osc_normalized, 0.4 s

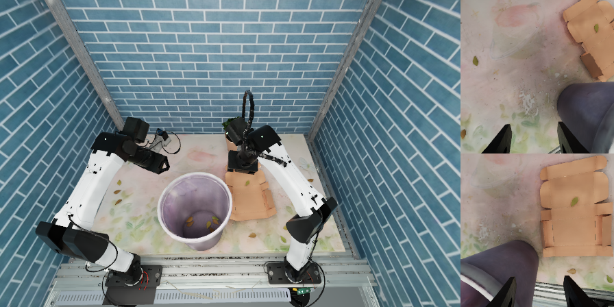R 298 -85 284, 27 20 -94, 0 -98 -21, 48. L 323 201 275, 35 -27 -90, -45 -89 9, 45. Camera -125 -45 883, 64 -2 -77, -1 -100 2

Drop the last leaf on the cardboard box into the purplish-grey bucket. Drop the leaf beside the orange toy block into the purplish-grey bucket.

[0.136, -0.109, -0.231, -0.048, 0.108, -0.172, -0.07, 0.217, 0.144, -0.244, 0.083, 0.076, 0.045, -0.01]
